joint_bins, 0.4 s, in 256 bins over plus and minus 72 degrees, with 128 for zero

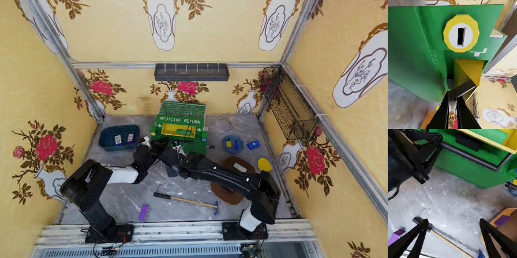R joints 59 92 78 -52 24 36, 252 -17 180, 56 11 -82, 29 -95 6, 91. L joints -31 100 37 57 -1 -91, 407 67 166, 87 -49 -11, 11 -4 99, 12. Camera -130 -64 895, 64 -2 -77, -2 -100 1

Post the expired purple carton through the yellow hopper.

148 118 107 140 120 119 255 128 125 134 119 127 127 25
